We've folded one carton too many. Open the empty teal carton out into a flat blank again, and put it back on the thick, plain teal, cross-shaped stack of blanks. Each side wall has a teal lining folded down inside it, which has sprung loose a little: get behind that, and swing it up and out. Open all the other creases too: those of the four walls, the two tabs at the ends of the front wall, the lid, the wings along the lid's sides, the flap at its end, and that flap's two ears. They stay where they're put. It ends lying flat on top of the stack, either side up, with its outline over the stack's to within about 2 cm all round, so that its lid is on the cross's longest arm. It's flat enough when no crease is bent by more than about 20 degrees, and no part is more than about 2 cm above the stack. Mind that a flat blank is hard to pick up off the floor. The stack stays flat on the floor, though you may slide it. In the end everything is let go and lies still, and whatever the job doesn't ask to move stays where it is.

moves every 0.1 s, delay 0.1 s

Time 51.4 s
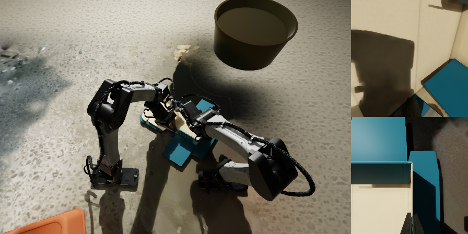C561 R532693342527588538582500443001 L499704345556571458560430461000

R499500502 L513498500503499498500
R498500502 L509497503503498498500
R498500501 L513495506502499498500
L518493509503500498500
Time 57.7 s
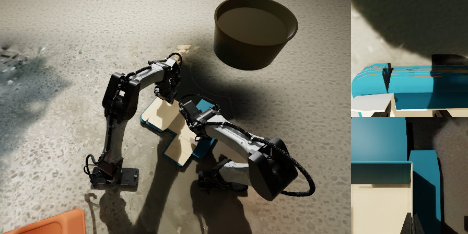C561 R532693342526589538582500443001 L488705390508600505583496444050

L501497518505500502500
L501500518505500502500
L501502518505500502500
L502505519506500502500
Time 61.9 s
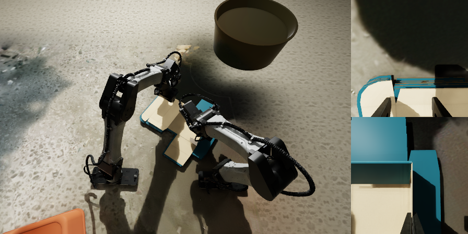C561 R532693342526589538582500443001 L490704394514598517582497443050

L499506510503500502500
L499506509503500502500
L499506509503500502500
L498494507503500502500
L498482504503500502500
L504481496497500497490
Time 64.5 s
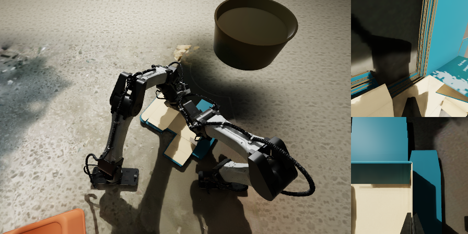C561 R532693342526589538582500443002 L509705372555575462563433461000

L509491500499502495500
L508491501500502496500
L507491501500502496500
L507491501500502497500
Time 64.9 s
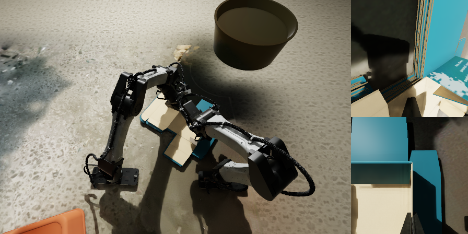C561 R532693342526589538582500443002 L511704372557573461562431462000

L506493500501502497500
L503495499
L501498498
hold
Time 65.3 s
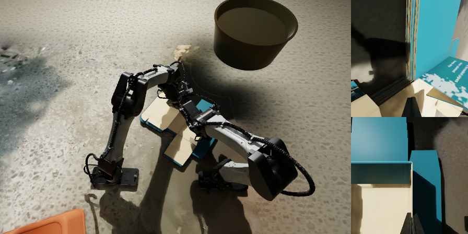C561 R532693342526589538582500443002 L512703372558571460559430460000

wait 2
L506502497
L513505494
L517505491
L519505490
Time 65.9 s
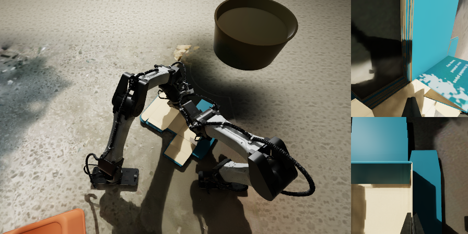C561 R532693342526589538582500443001 L515703370557571459558430459000

L513505495
L507503501501497500500
L502499499502496499500
L500497492502497499500
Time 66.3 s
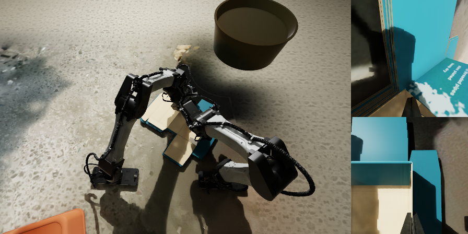C561 R532693342526589538582500443001 L518704367556571458559430460000

L499489486502497499500
L498480481
L501469487503498500500
L504458496504498499500
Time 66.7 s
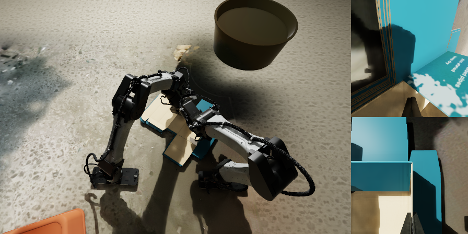C561 R532693342526589538582500443001 L516704362556571457560429462000

L509454507504498498500
L513453514503499499500
L520463525503499498500
L523480530
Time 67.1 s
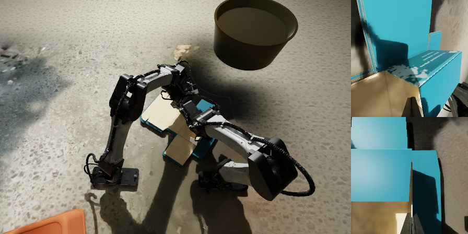C561 R532693342526589538582500443001 L519692366558571460559430460000

L517501520497499502500
L513520517494499504500
L512525518495498504500
L512519519497498503500
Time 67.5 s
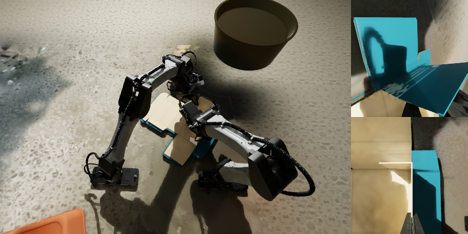C561 R532693342526589538582500443001 L526691374559571461557429458000

L511521518502496503500
L509521515504494503500
L510523517507492503500
L508523517508493503500
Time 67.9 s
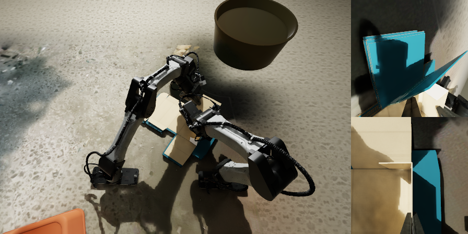C561 R532693342526589538582500443001 L529696378559571462559430460000

L507523518510493503500
L506518520512492502500
L505517519513492502500
L505509519514493501500
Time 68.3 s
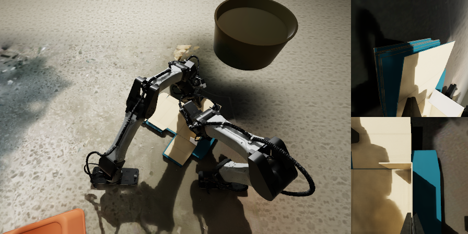C561 R532693342526589538582500443001 L530705379558573465563432462000

L507500521515493500500
L507504522516493501500
L506506522516493501500
L505509522515493502500
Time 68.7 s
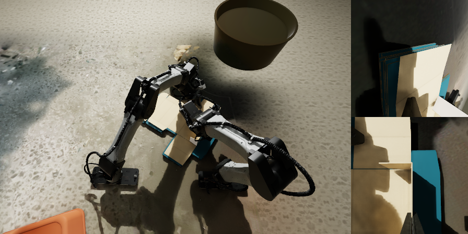C561 R532693342526589538582500443001 L532705380561573470563432462000

L504508521514494503500
L502507520513495503500
L500507518512495504500
L498507517511495504500
